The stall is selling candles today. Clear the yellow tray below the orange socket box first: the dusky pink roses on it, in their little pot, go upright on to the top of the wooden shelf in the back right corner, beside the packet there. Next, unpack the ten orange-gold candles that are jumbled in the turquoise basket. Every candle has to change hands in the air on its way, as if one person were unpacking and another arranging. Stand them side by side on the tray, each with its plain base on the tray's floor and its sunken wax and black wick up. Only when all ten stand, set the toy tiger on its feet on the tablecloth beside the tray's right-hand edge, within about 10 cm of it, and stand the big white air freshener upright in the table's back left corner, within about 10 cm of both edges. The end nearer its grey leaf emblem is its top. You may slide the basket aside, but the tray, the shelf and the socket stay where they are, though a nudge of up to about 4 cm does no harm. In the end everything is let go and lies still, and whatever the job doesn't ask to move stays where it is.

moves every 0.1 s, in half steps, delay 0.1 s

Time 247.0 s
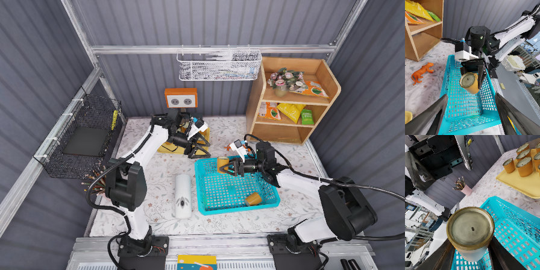C551 R518675346403522510522569569049 L506656355592533480495458409078

R514448482543486517490 L526506475480506490500
R512450483539488515490 L525498480484504492500
R509452485534490514490 L523492484487504493500
R509454485533492513490 L523490484488502494500
R507458487527492512490 L519492485488502494500
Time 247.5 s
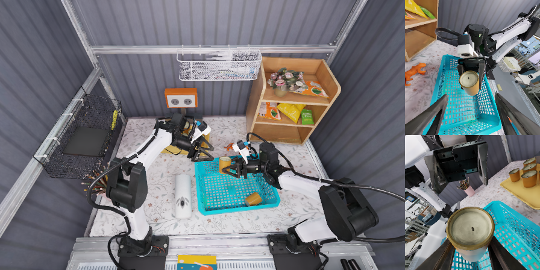C551 R519673344402516507516559579049 L510659352592530476492455411078

R507458489523494510490 L518494484488502494500
R505460491520494510490 L517494487488502494500
R505462491519496508490 L514494489489504496500
R505462491517496509490 L511492489489504496500
R504462492516496508490 L507492489489504496500
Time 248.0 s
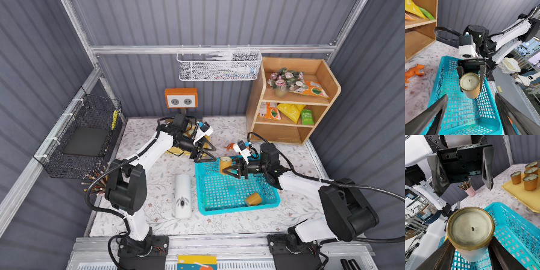C551 R520673344401515506514556582049 L512659352593529476492454411078

R504462492516496508490 L507492489489504496500
R505464494516496508490 L507492489489504496500
R505462494516496508490 L507492489489504496500
R505462494515496509490 L507492489489504496500
R504462492515498509490 L507492489489504496500
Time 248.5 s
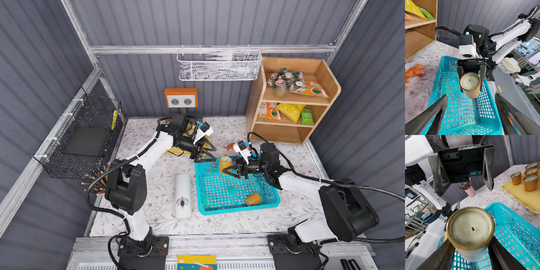C551 R520672344401515506513555582049 L512659352593529476492454411078

R504464492515498509490 L507492489489504496500
R504464492513498507490 L507492489489504496500
R505464494513498507490 L505494491490502497500
R505464494513498507490 L504496495492502499500
R504464495513498507490 L503500498493500501500
R504464495513498507490
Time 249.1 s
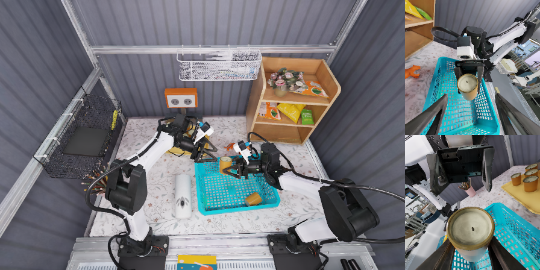C551 R520672344401514506513555583049 L513658350593527474490452413078

R504464495513498507490
R504464495513498507490
R504464495513498507490
R504468495511498507490
R502478496506498505490
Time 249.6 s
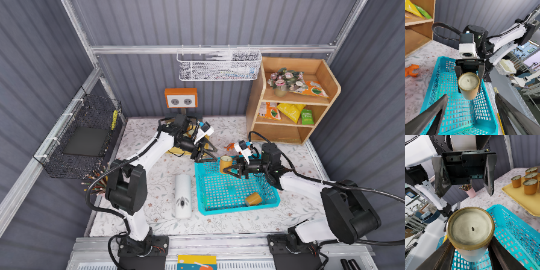C551 R520670343401513507512552584049 L513658350593527474490450414078

R500492497
hold
hold
hold
L509502498503500500500
L518504497506502501500
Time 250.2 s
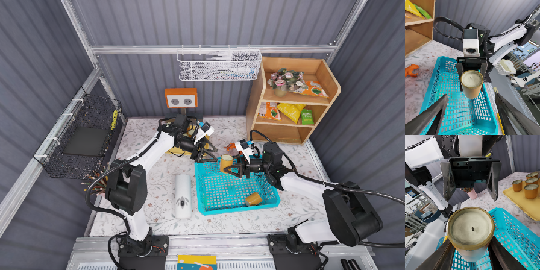C551 R520668343401511506511550586049 L513658350593526474490450414078

L531508491
L535514490
L532516493
L526512498505496504500
L518506504508494504500
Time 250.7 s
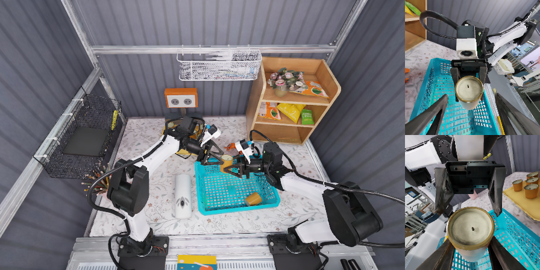C551 R520668343401511506511551585049 L520659347592525470486450415078

L515506503508492504500
L514508502506492505500
L508506501506492505500
L510502503508494504500
L510502503508494504500
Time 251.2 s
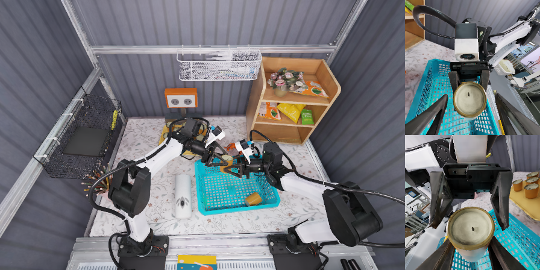C551 R520668343401511506511551585049 L523660347592525470486449415078

L507504502508494504500
L502504503508492504500
L496506505508492504500
L495504504508492504500
L495500504508494504500
